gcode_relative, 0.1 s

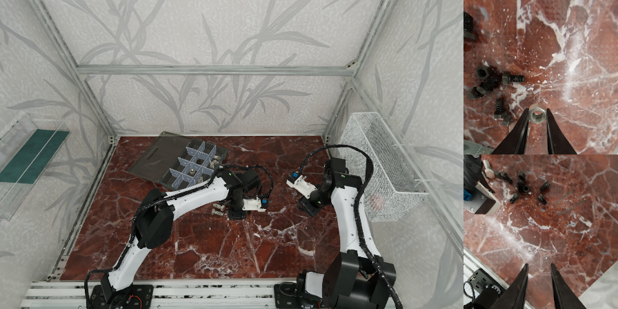R 258 -310 154, 27 27 -93, 69 -72 -1, 31. L 268 -95 51, 0 -18 -98, -100 -3 1, 23. Camera -118 -62 888, 64 0 -77, 0 -100 0

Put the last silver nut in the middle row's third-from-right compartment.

T1 G91 G1 X0.0 Y0.0 Z0.0 A0.0 B0.0 C0.0 S30.8
T2 G91 G1 X6.2 Y3.4 Z10.6 A-0.2 B-1.1 C-1.8 S0.0
